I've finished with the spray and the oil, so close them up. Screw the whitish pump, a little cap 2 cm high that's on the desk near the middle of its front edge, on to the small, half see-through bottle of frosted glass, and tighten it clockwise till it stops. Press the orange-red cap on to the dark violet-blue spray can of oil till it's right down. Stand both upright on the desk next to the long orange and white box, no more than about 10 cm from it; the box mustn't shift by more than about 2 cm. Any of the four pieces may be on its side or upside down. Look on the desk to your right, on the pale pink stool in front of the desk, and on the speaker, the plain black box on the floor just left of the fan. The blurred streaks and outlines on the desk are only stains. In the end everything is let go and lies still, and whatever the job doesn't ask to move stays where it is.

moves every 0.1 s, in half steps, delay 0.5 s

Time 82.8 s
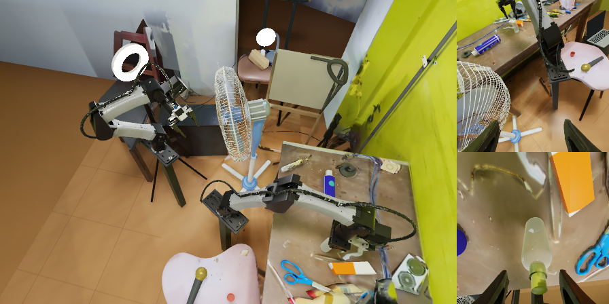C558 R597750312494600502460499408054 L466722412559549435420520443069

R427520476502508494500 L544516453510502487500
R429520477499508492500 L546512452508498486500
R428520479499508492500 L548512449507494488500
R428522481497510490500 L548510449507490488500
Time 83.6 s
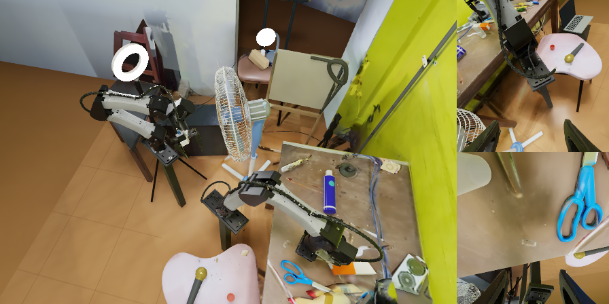C558 R568754304492599509445503417054 L468736392543555428410525466069

R427522483487516487505 L534510448503478480500
R426520480484518485500 L526512451502476478500
R425520476481520485500 L523512455499476479500
R427522473484522485500 L520514455499476476500
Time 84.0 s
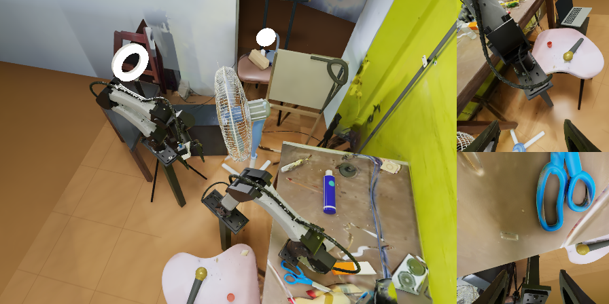C558 R555759302493599511437504423054 L469741382541559431409528470069

R431526471487522484500 L520512452495476473500
R434538474492522484500 L519506446494476469496
R438546479495520483500 L522498443490476467500
R445552477497522485506 L523490439487478464500
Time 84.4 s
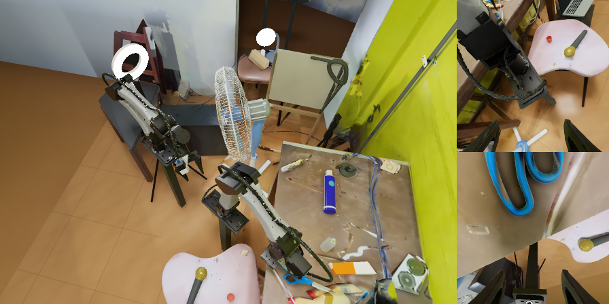C558 R541764300499600507427504432059 L468749373545563436411534471069

R453556473496522486506 L524486435486478463500
R462564465495522491500 L520484432483480464500
R464572464495524493500 L518482432482480465500
R468576460494526498500 L516476431476480466500
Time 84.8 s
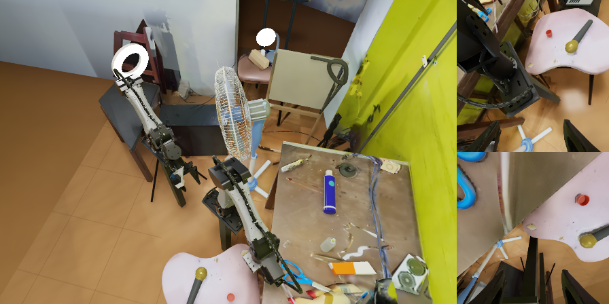C558 R528769297505600505416507446059 L464758365550563441414543472066

R470574454490530500500 L513474426475482467500
R471574449488532503500 L509472423472482468500
R471574449485534506500 L506472421469482468500
R467574448484536508505 L501478427468484470500
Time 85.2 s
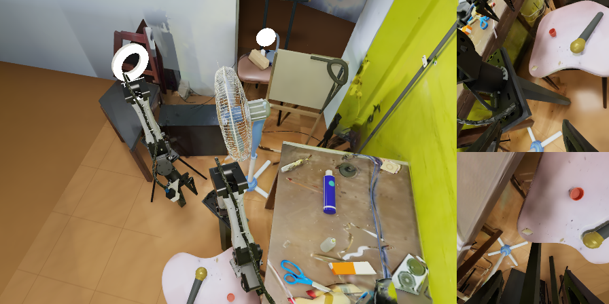C558 R519779292510599505409511460064 L462765356559558444421555474066

R464576449484536510505 L498486435470484474500
R463578450483538512500 L493492444470484474500
R464578452482538514500 L488498447471484475500
R468574454480534512500 L487502459473486476500
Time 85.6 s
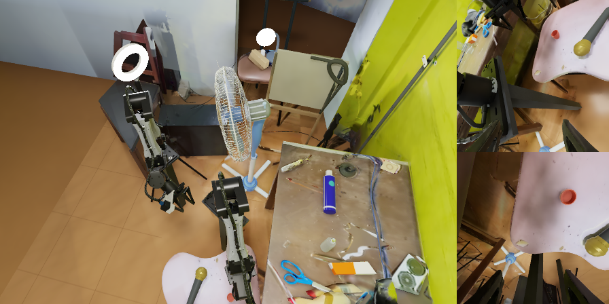C558 R515791286511599502404511474064 L460770347567551445429564473066

R469564458480530512500 L489500469475486480500
R473552463481524511500 L496494476475486483500
R478540470485520509500 L498488480476486486500
R481532475487514507500 L501488486479488488500
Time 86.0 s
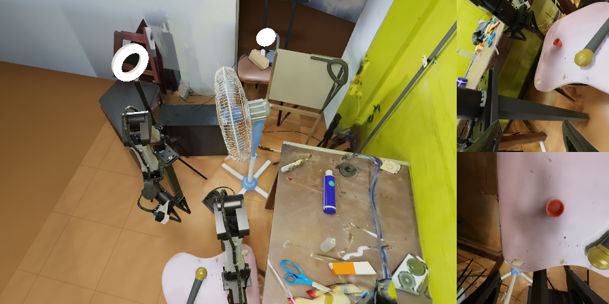C558 R511803280507600497401506490069 L456777339572541444436570469066

R483528476489512507500 L500488490482488491500
R485522478489510507500 L503488492483490492500
R485518480489508507500 L503490492485490493500
R486516486492506507500 L502494494487492494500
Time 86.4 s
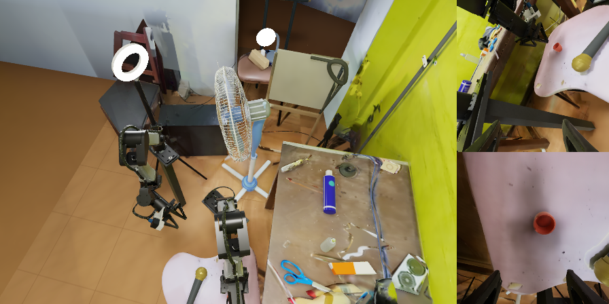C558 R508814276503600491400503502069 L452781336576534444442573465066

R486516489492506507500 L502496494488492496500
R486516489495506506500 L501494496489492494500
R486512492495506506500 L504492495489492494500
R486508492495504506500 L505490497488492496500
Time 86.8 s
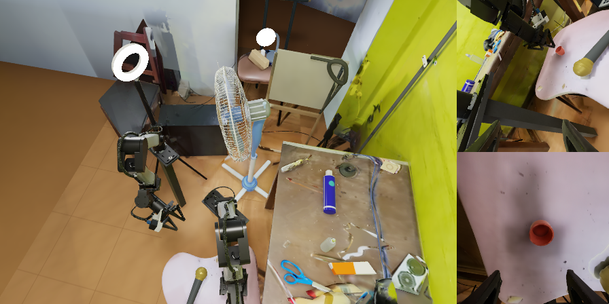C558 R508818274502599489400502506069 L451782335577530444444574462066

R488504493495504506500 L505490497490494497500
R488504496495504506500 L505490497490494497500
R488502499496504505500 L505490497490494497500
R488502499496502505500 L504492498492494497500
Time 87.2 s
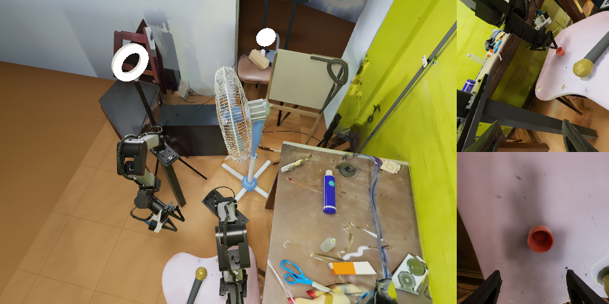C558 R507820273501599488400502507069 L451783334578528444445574461066

R488502499498502506500 L503494500496496499500
R490502503 L502496501
R493502505
R495502506
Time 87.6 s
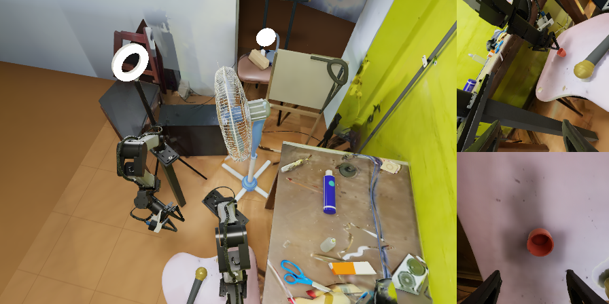C558 R507821273501599487400502508069 L451783334579526444446573458066

R497502508
R499502507
R501502506
hold
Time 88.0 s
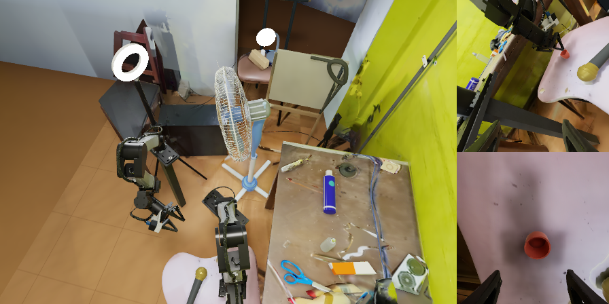C558 R506821272499599485400500508069 L451782334580525445448573456066

hold
hold
hold
hold
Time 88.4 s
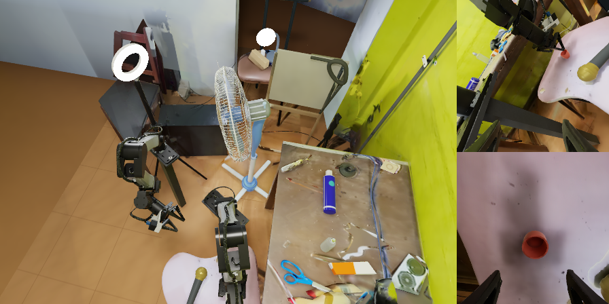C558 R506821272498599485400499509069 L451782334580525445448573456066

R497518490
R495532483
R494540475
R496526469
R500516467491498498500
R502512468491498498500
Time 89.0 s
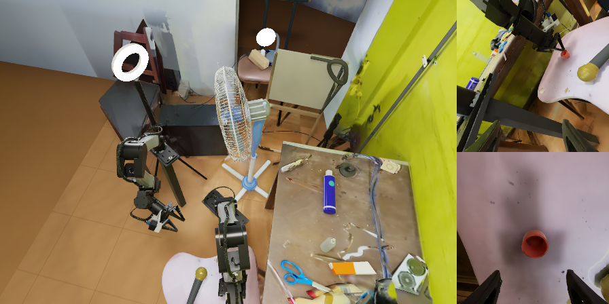C558 R506821273498599486400499509069 L451782334580525445448573456066

R503516474494498498500
R501514476
R503512477496498499492
R502512478496496499492
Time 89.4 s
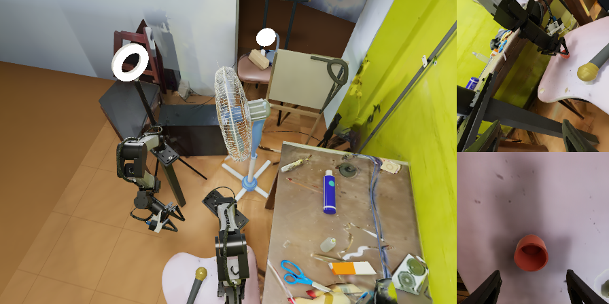C558 R504828272498599488401499510069 L451782334580525446448573456066

R502514478496496499495
R502510481
R502504481496496499495
R502498481496496499495
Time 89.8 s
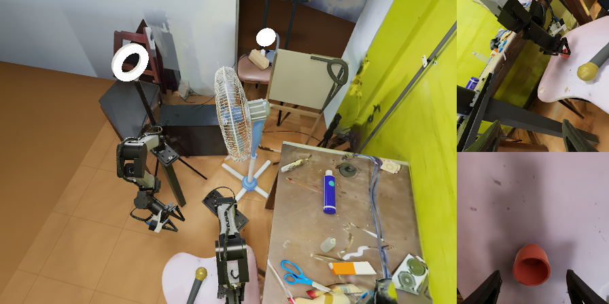C558 R504831271498599488401499510066 L451782334580525446448573456066

R502496481496496499500
R502496481
R502496484
R501498486
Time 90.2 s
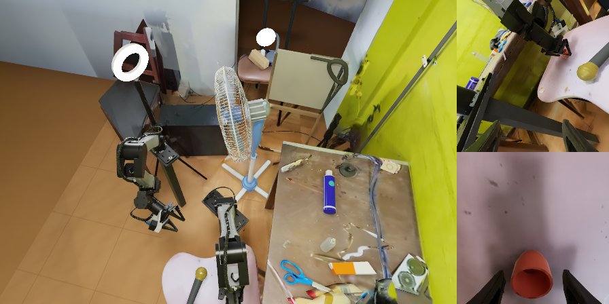C558 R504833271498599488401499510059 L451782334580525445447573456066

R502498494498498499495
R501500498498498499495
hold
hold
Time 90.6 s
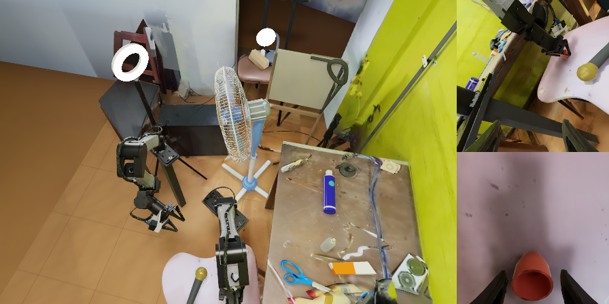C558 R504833269498599487400499510057 L451782334580525445447573456066

hold
hold
R500500503501502498495
R499500504501502498495
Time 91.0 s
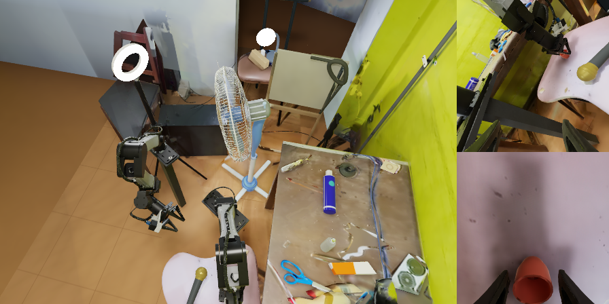C558 R504833268498599485400499509052 L451782334580525445447573456066

R501500506
R502500504
R502500504
hold
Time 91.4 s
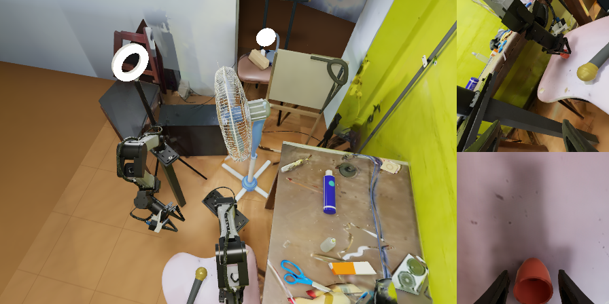C558 R504833268498599485400499509050 L451782334580525445447573456066

R502500501500500500460
R502500501502500501460
R500500500500500500466
R500500500500500500466
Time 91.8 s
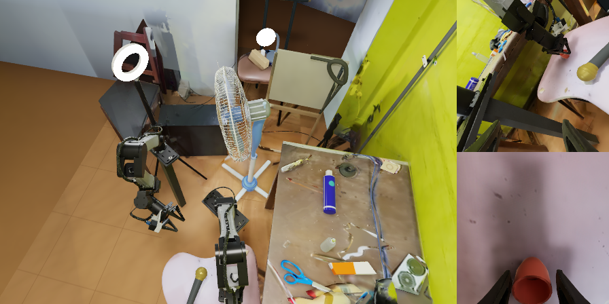C558 R504833268498599485400499509048 L451782334580525445447573456066

R498500499500500500466
hold
hold
hold
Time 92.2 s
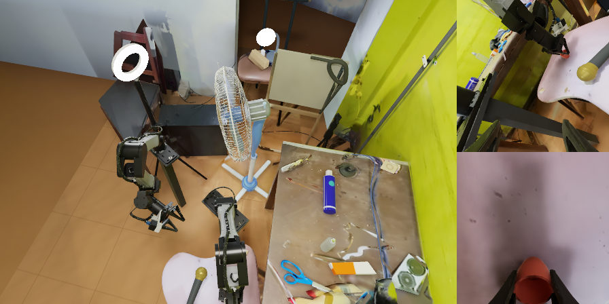C558 R504833268498599485400499509034 L451782334580525445447573456066

hold
R495472506505500507490
R487444513510500510490
R471428531520500520490
R456420539525500530490
R445432556532498538490
R438446576539496544490
R435450579542494546490
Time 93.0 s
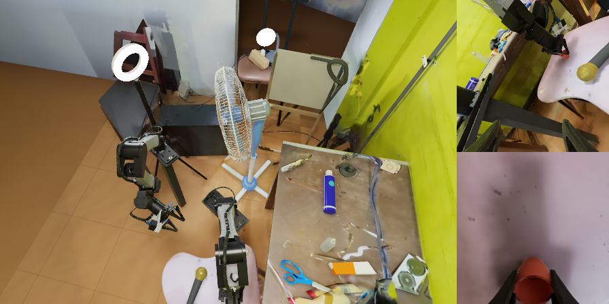C558 R504832270498599489400499509034 L451782334580525445447573456066

R436446574542492546490
R439440561540488547490
R438434556540486547490
R439428554540484547490
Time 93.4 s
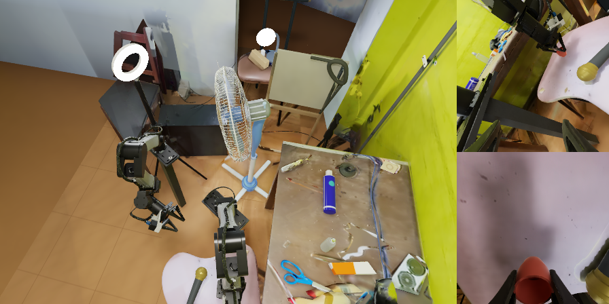C558 R498822276485599501401485509034 L451782334580525445447573456066

R439424554541484548490
R438422556544484547490
R439418554544482547490
R440416557546484549490
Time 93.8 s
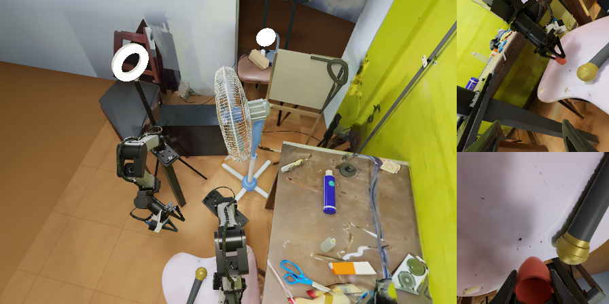C558 R490818287466592520406466500034 L451782334580525445447573456066

R442416561547484550490
R445416563549484551490
R446416565549486551490
R448422566548486553490
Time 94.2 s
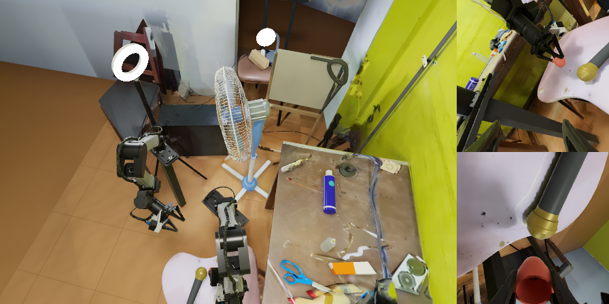C558 R483810294449579533414450487034 L451782334580525445447573456066

R451430566548486553490
R454438565549484551490
R459442562550484550490
R462440554545484546490
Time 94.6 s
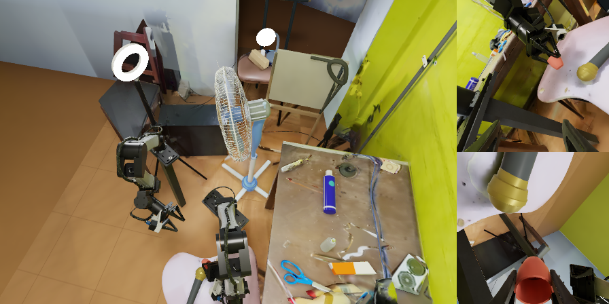C558 R476801302433560544426438473034 L451782334580525445447573456066

R467438545541486542490
R473438535534486537490
R473432535537486540490
R472426539541484542490
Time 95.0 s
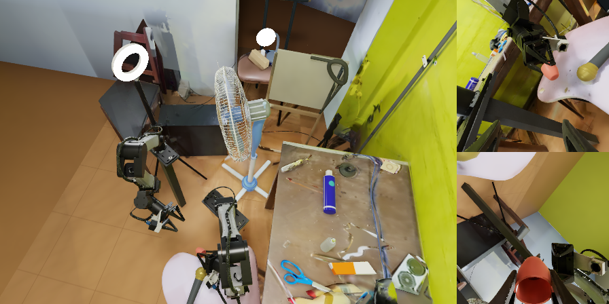C558 R470797313422534552441431457034 L451782334580525445447573456066

R477432525537486534490
R484440510529488525490
R490450497519490515490
R493460492517492508490
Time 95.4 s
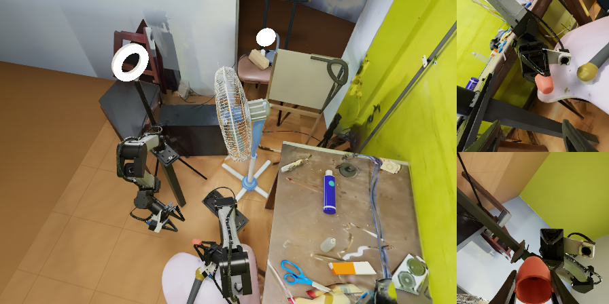C558 R467793321416512553455429445034 L451782334580525445447573456066

R495466493518494506490
R497466495519494505490
R495468496519496505490
R497472498518496504490
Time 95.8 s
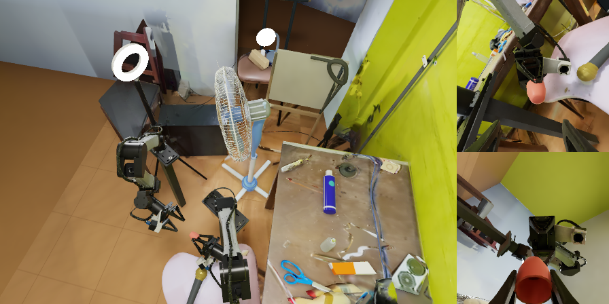C558 R464789325413496550467429438034 L451782334580525445447573456066

R498478499514498501490
R498484499512498501490
R500490500507500501490
hold
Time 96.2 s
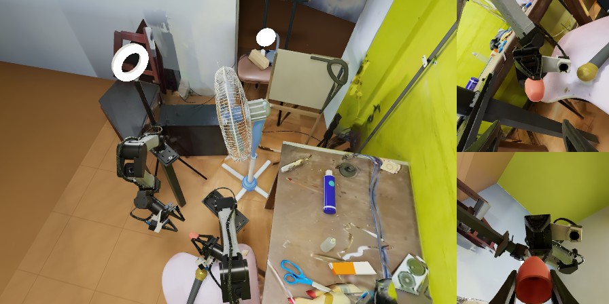C558 R464787324413494548470429436034 L451782334580525445447573456066

hold
hold
hold
L522500479500498497500
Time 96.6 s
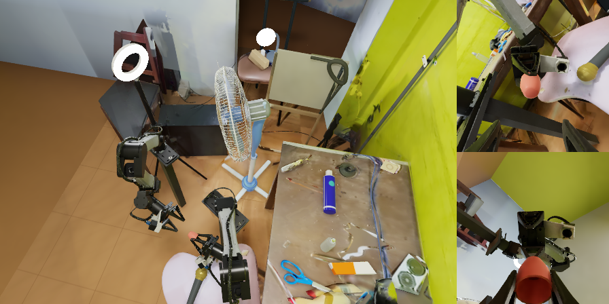C558 R464784324412490546471433431034 L451782334580525445447573456066

L540502463
L539502460
L543514468502500497500
L535530479508502496500
L531534476510502497500
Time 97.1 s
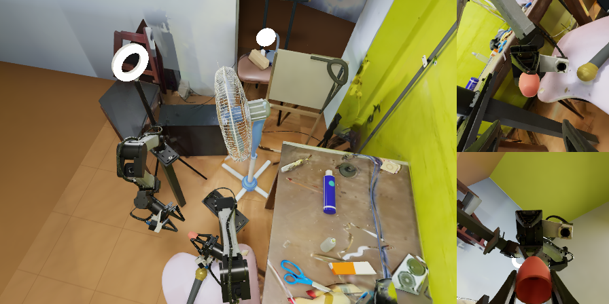C558 R464784324412490546471434431034 L451782334580525445447573456066

L526530480507502498500
L522524482506502499493
L518528486508504499493
L519530489508502499500
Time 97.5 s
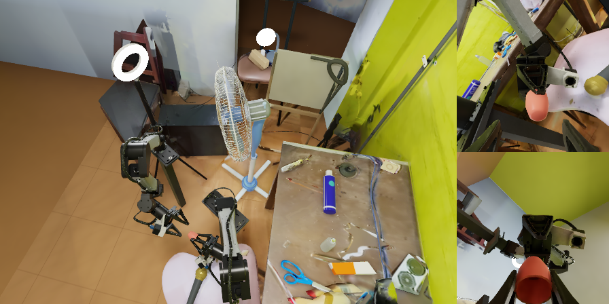C558 R464784324412490546471434431034 L458779327581522446449572452066

L519534492508502499500
L514532496510502500500
L514532496508502499500
L513530493507502501500
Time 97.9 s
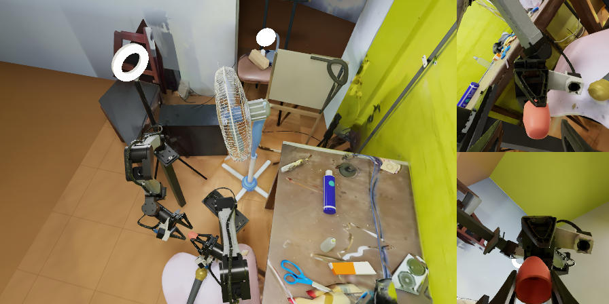C558 R464784324412490546471434431034 L462780324581521445449571452059

L515530491507500501500
L511528496507500501500
L507530501508500499500
L505532504510502500500
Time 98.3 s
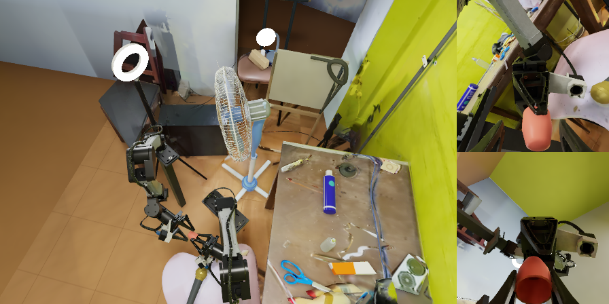C558 R464784324412490546471434431034 L464780323581521446449572453059

L505532504510502500500
L505530504507500501500
L505524504507500501500
L503514500
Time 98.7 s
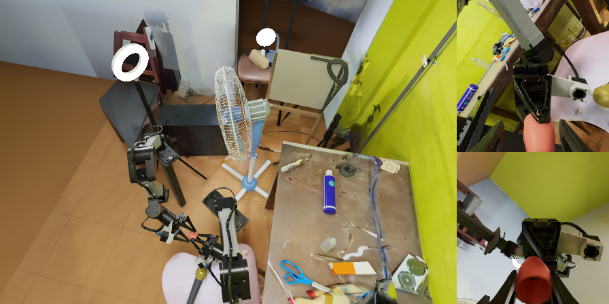C558 R464784324412490546471433431034 L465780322581521446450572452059

hold
hold
hold
hold
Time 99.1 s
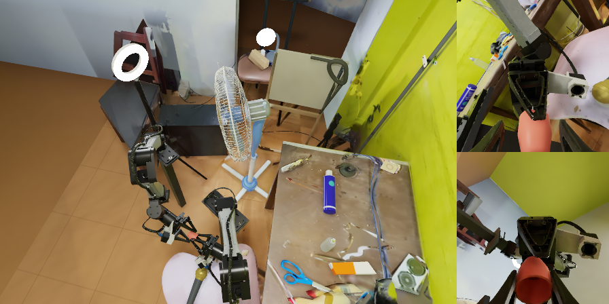C558 R464784324412490546471433431034 L465784323581523446449573455059

hold
L503502502500500500492
L508504503500500500492
L508502503500500500490
